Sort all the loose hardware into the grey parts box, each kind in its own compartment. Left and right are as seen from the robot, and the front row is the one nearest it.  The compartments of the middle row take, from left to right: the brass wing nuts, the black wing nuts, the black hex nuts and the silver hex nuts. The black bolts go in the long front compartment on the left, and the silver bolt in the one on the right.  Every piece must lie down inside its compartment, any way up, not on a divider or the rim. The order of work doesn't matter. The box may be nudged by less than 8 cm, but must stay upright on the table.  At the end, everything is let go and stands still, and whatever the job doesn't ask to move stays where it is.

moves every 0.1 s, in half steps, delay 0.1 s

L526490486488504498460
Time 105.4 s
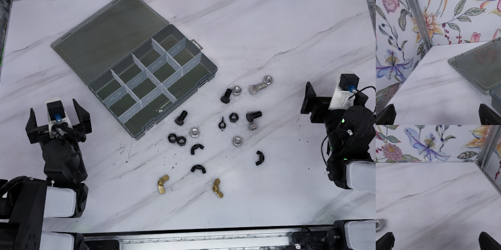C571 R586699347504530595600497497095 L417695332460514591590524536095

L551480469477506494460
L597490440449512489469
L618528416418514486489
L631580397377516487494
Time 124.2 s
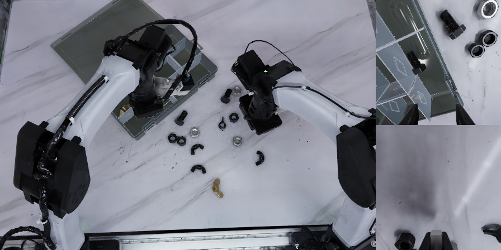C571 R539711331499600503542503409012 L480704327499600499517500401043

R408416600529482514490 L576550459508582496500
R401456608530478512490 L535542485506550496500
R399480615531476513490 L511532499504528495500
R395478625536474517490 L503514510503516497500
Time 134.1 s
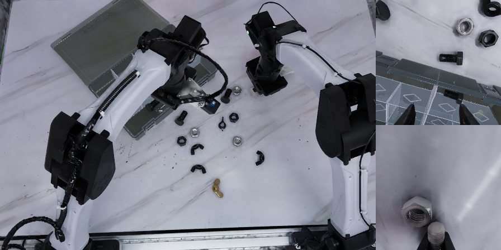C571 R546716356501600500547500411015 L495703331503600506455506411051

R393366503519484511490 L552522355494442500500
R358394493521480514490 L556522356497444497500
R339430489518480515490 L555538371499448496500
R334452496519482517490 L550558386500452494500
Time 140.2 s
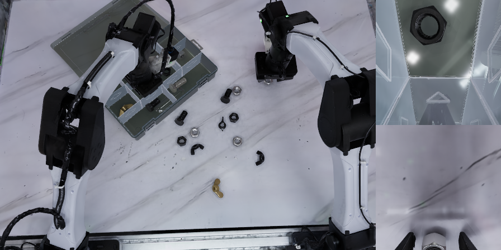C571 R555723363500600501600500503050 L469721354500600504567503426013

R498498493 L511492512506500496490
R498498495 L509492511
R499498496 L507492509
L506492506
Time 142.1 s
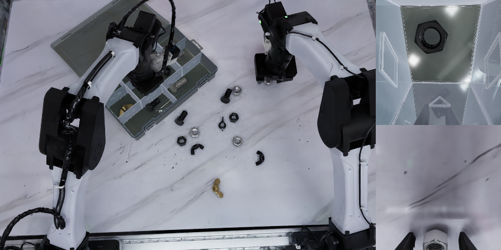C571 R555723362501600500600499504050 L470720356502600506567503426020

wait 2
L499466497
L499434497
L508390490504486501500
L517360476506472500500
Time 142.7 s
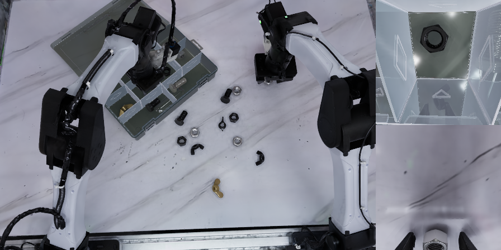C571 R555723362501600500600499504050 L471713357502600508568504427020

L542390445515436499540
L563428422526406498540
L569478412530382498539
L567506430535366497519
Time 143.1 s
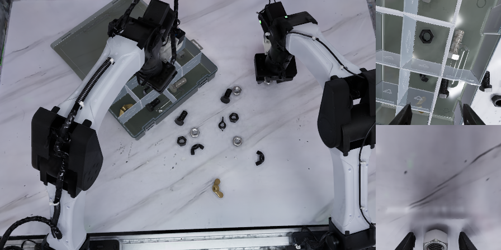C571 R555723362501600500600499504050 L482698345500599517587508452067

L556518454541356497510
L545518463547350497500
L536528462549346498500
L532546456549346500500
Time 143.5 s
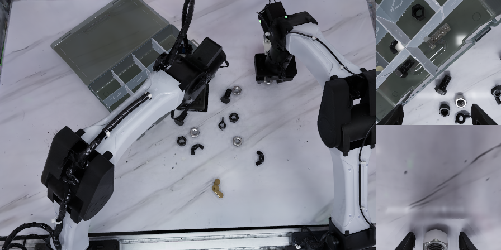C571 R555723362501600500600499504050 L496699335487594530598508515077

L510578470541362504500
L490598486536378506500
L469584498526414509500
L463560508519446511500
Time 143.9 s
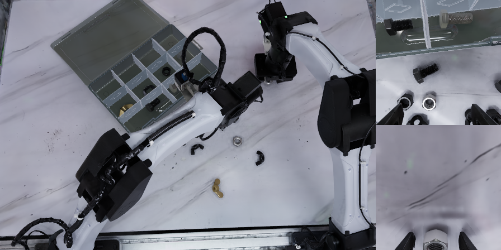C571 R555723362501600500600499504050 L502712329470590531574501567077

L468528508514472509500
L472516507509484511500
L471518505506492513500
L470518502503496516500
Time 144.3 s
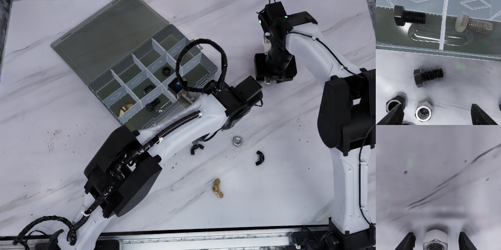C571 R555723362501600500600499504050 L502713330469589532566496575077

L472518503501498515500
L470518500500498517500
L468534506500498513500
L470548513499498508500
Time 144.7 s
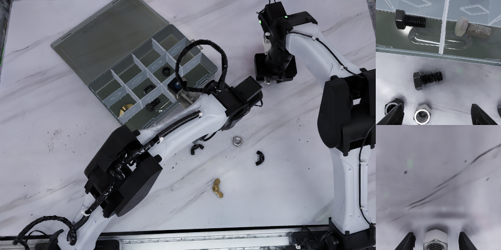C571 R555723362501600500600499504050 L500714331466588534565497576077

L473548516
L481538519501500503500
L489526513
L491520507499504504500
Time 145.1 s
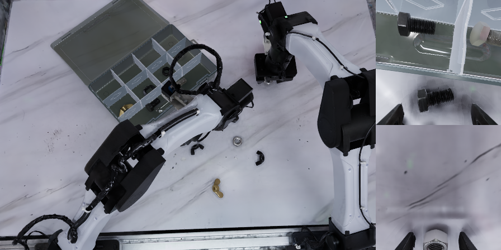C571 R555723362501600500600499504050 L496720332463587532563498577077

L494516504497506503500
L494512504497504503500
L495510502497504503500
L496508501497504503500
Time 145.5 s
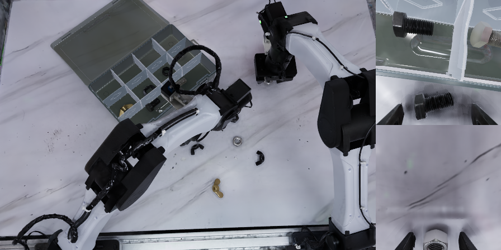C571 R555723362501600500600499504050 L496721333463587533563498577077

L496506501497504503500
L496506501497504503500
L496506501
L496506499
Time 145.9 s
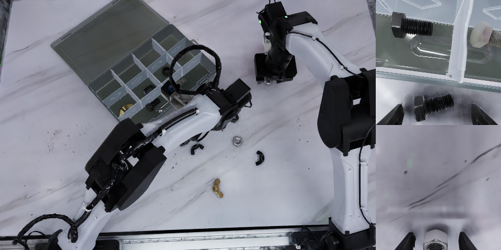C571 R555723362501600500600500504050 L496722333463587532564499576077

L498502499
hold
hold
hold
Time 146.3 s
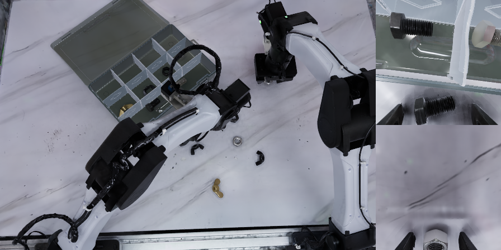C571 R555723362500600500600500504050 L495722333463587532565500576077

L500500500500500500460
L500500500500500500460
L500498500500500500466
L500496500500500500484
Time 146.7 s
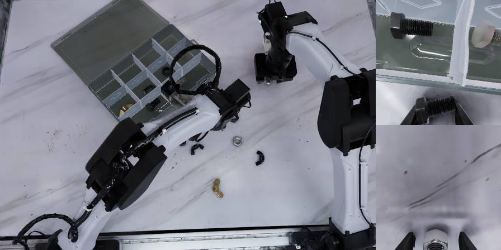C571 R555723362500600500600500504050 L495722333463587532565500576041

L500496500500500500485
L500496500500500500485
L501494498
L503492499
L505478498
L506464494
L511452493
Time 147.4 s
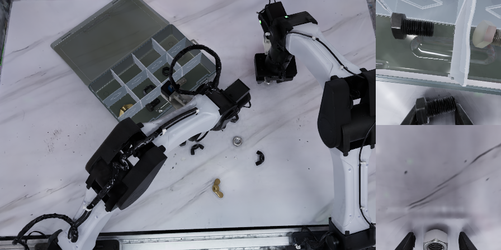C571 R555723362500600500600500504050 L495721332462587531565502576041

L515442493
L515450494
L511460493
L512466496506498496490
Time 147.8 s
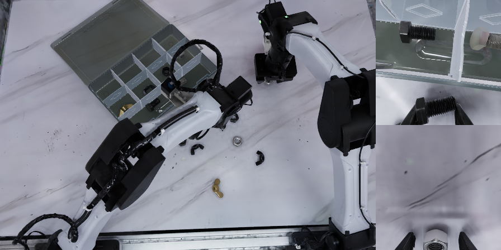C571 R555723362500600500600500504050 L495719332461587530565503576041

L514468496506498496490
L513468498506498494490
L515468501506500494490
L512470502506500494490
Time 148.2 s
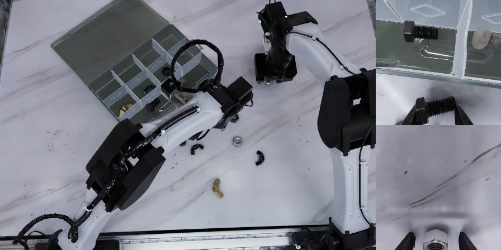C571 R555723362500600500600500504050 L495718331460587530565504576041

L509472503506500496490
L506478502504500495490
L503488503
hold
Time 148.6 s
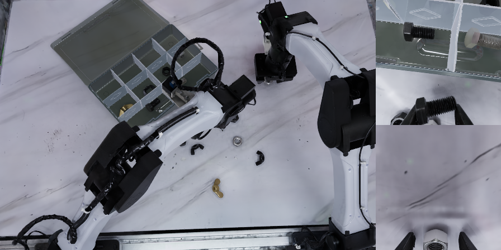C571 R555723362500600500600500504050 L497714332463587532565500576041

L498504499
L498506499
L498506499
L498506499
L498506499
L498506499
L498506499
L500506500
L501506498
R500500500500500500460 L499468497493502495490
R500500500500500500460 L499430497487504489490
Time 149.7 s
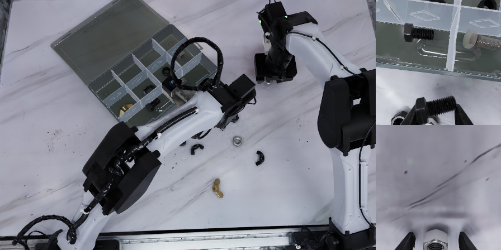C571 R555723362500600500600500504032 L497714332463587532565500576040

R500498500500500500477 L457400496473510474490
R500498500500500500486 L412378497462514457490
R500462500500500500486 L357404491452518449490
R500424500500500500486 L334448483446524449490
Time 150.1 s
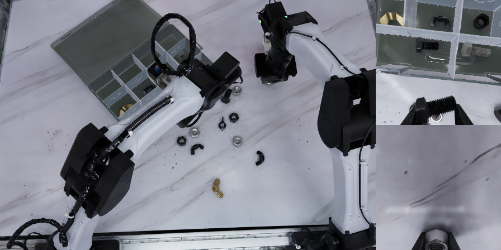C571 R555721362500600500600500504023 L479695334481596520565498576040

R467386510511488504490 L394536482454528456490
R435366511519476507490 L463598491467532461490
R383392514527458507490 L518620496479530469490
R343428520533444507490 L537614504491522476490
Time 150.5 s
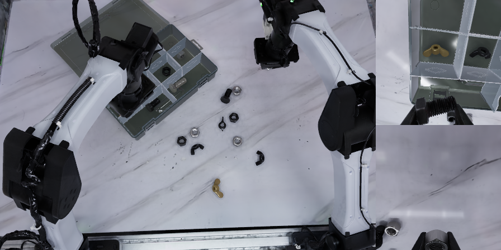C571 R543701367495599514599502516023 L466705331494600502571502570040

R324466526537436509490 L526590511495512483490
R321484540542434508490 L515574505495508490490
R321492559549438511490 L513546506497504490490
R317506570552440514490 L511532506497502490490
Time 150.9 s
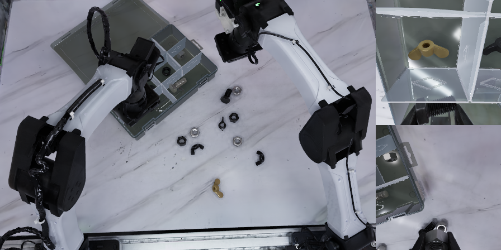C571 R515692370481593532588501548023 L467714331497600501574501567040

R344542560541450510490 L509522503496502492490
R371566555533460507490 L508522501496502492490
R420574542518476502490 L508522501496502494490
R454570535510486501490 L507522498496500494490
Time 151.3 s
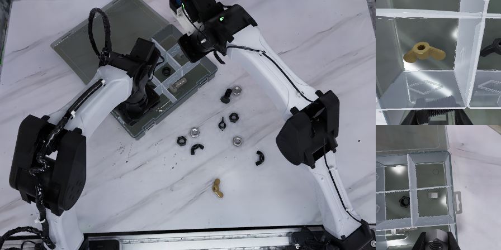C571 R498699374473588539577496564023 L468715332498600502574500567040

R474548527506492500490 L505518498495500496490
R481532523506494502490 L503512497
R483524519505496504490 L503504499
R485526518
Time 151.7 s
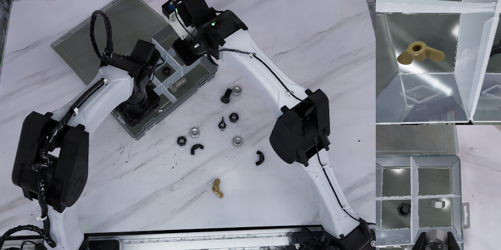C571 R497700375472587540576494565023 L468717332500600500574500567040

R486528516
R487530514
R483552518
R481570517503498503490
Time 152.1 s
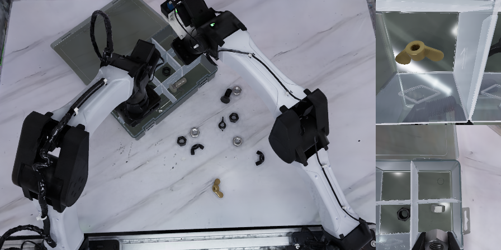C571 R495703377471587541575494566023 L468717332500600500574500567040

R485568514502500501490
R488558511500500500490
R490532509
R495516507
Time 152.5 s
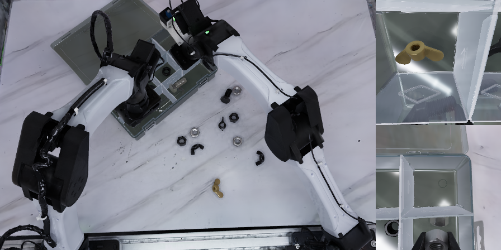C571 R494714378471587540575495566023 L468717332500600500574500567040

R496498505
R499496504
R499496504
hold
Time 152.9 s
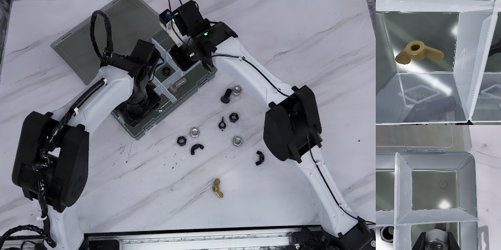C571 R494714378471587540575494566023 L468717332500600500574500567040

hold
hold
hold
hold
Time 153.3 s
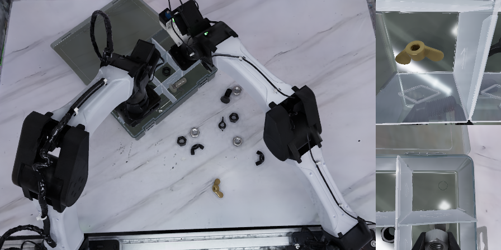C571 R494713379471586541575494566023 L468717332500600500574500567040

hold
R500502500500500500514 L500500500500500500514
R500504500498500499506 L500500500500500500506
hold
R501504498
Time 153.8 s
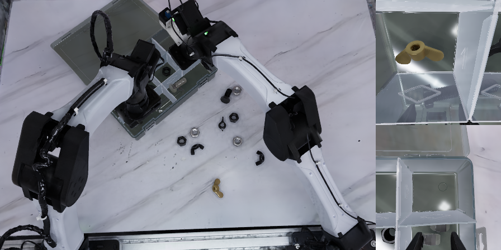C571 R493712380470586542575494566029 L468717332500600500574500567046

R505508493
R505508491
R505508493
R505474493500500500500 L500468500
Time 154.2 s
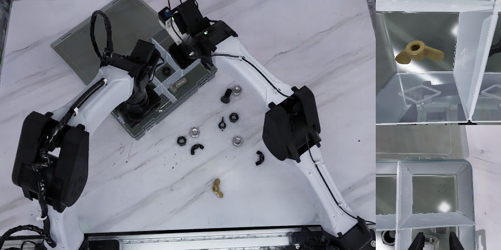C571 R493713379470586541575494566029 L468717332500600500574500567046

R504440495504500501500 L500434500
R511388491509490503500 L520396484503506499500
R518336489517480506500 L544368471505512498500
R562350460505458493531 L577396431505522498508
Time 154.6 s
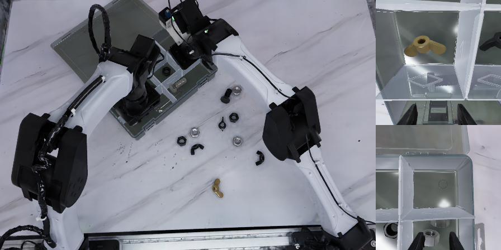C571 R494709377471587539573494568029 L469708330499600498575502566046

R601372435491440482531 L607436399503530499508
R636428418484426473517 L620482381500536500505
R654490403478416467500 L617508375497536501500
R645542394478408465500 L614516385501534498500
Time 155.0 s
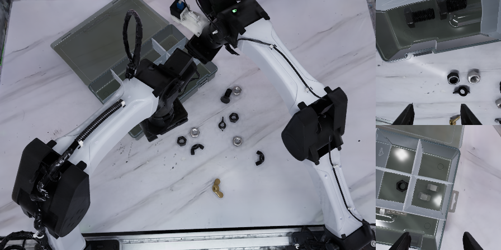C571 R512696370471592525550492586059 L488702312498600497589503546053

R626556398483404471500 L617512394504534495500
R591570421490412480500 L624516399507532492500
R566576444498422489500 L626522400505530491500
R529570470503446497500 L601542423505520493500
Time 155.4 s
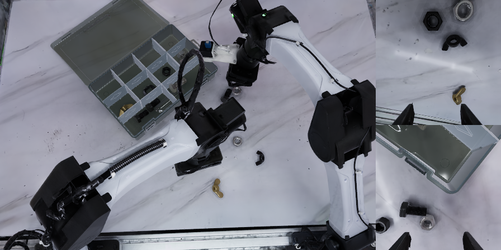C571 R531712356480598501512501599059 L507705293498600499597502524053

R506560487506464502500 L580558447502512494500
R493536495505480504500 L551550482503502492500
R492530493501488503500 L530544500503498492500
R496526486496494501500 L518528504502496494500
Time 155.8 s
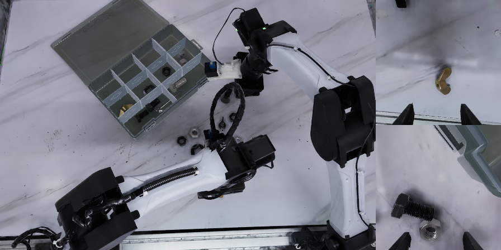C571 R532719356480598502499498600059 L515713286498600499598502517053

R500522481494496500500 L514518503
R503518480492496499500 L513510500
R503516478492496499500 L511506499
R505514480492498499500 L507506498
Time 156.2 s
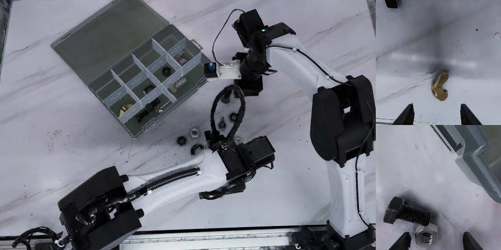C571 R532721356480598503499497600059 L516715286499600500598501518053

R503514480492498499500 L506506500
R502510482494498500500 L508524501
R503506486494498500500 L512540502501498496500
R501504490 L506544500
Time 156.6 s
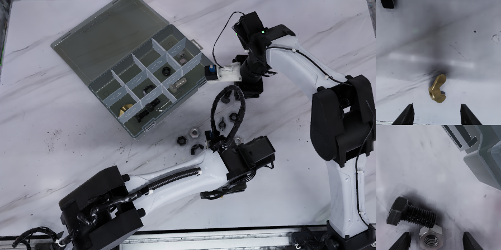C571 R533722355480598500498499600059 L516719286499600500598501519053

L504538499
L506524502501500498500
L506518502
L504512499
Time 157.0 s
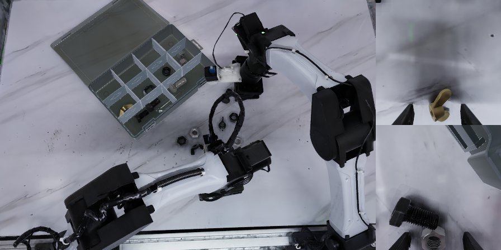C571 R533722354479598500497500600059 L516723286499600500598501519053

L503504499
hold
hold
hold
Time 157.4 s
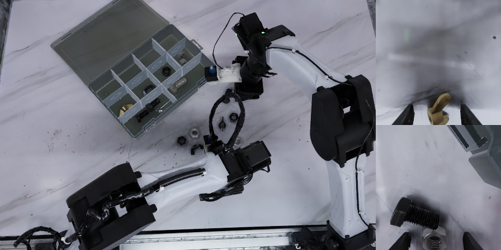C571 R533722354480598499497500600059 L516723286500600500598500520053

hold
L503500499498502499460
L503500499498502499460
L503500499498502499470
L503500499498500499488
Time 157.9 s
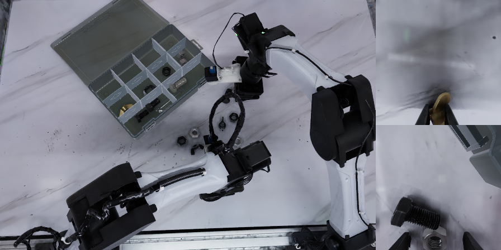C571 R533722354480598499497500600059 L516723286500600500598500520018

L503500499500500500488
L503500499500500500489
L503498499
hold
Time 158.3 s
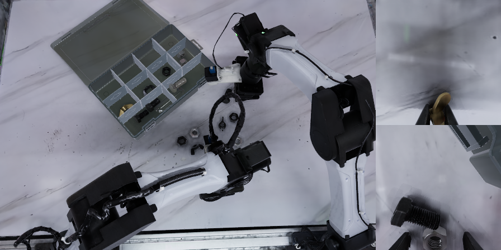C571 R533722354480598499497500600059 L516724286500600500598500520018

L502496501
L502496501
L503458499
L503422499
L468396531501516498490
L432382561503532499490
